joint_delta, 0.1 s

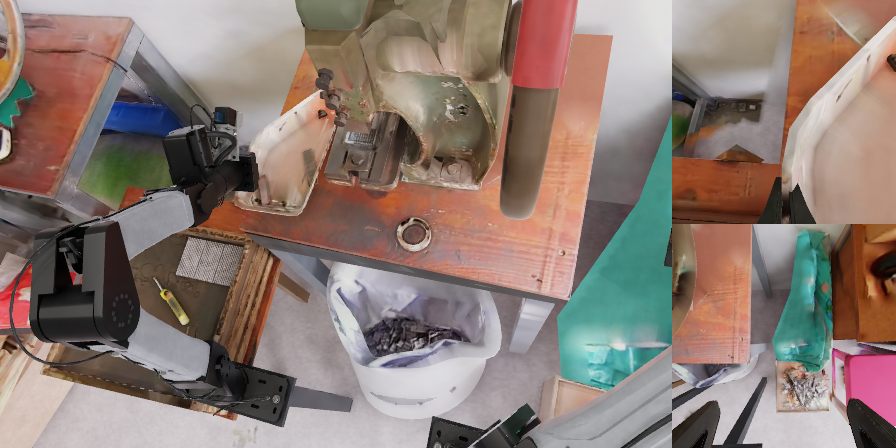R joints -41 90 110 -88 -17 -36, 276 -391 320, 46 -2 -89, -2 -100 1, 92. L joints 15 97 44 7 8 8, 404 303 61, 69 4 -72, 7 -100 0, 5. Camera 43 -188 870, 29 32 -90, 25 -93 -25

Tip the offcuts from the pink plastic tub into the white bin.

L539422565354481516495
